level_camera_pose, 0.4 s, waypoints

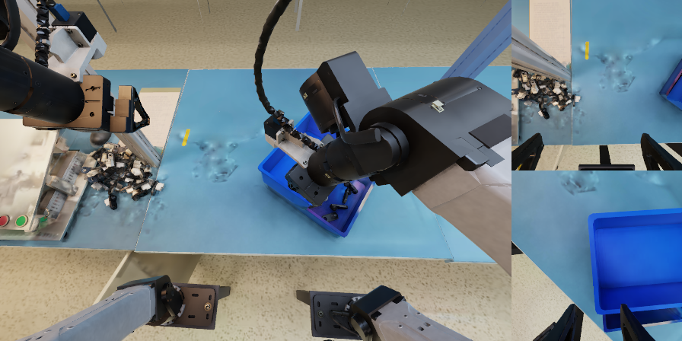R 75 355 175, -23 93 27, 69 -4 73, 43. L -237 246 234, 2 88 48, 100 1 -6, 93. Camera 566, -3 88 48, 100 3 0
R519589294477593527569496573043 L441562308502588548600501494093

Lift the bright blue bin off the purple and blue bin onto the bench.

R514599296473591531564492577042
